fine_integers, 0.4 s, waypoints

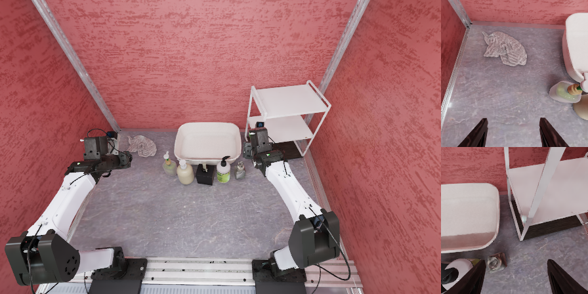R 426 -234 247, 77 -7 -63, -6 -100 3, 70. L 377 336 229, 71 5 -70, 8 -100 0, 56. Camera -110 -89 898, 64 1 -77, 1 -100 0
42613,-23378,24725,27921,-719,13189,7049,37723,33623,22913,-28745,-1131,-11960,5607

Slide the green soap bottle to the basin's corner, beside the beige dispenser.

39247,-29235,23680,28629,-360,12331,7010,37713,33628,22898,-28750,-1156,-11938,5601
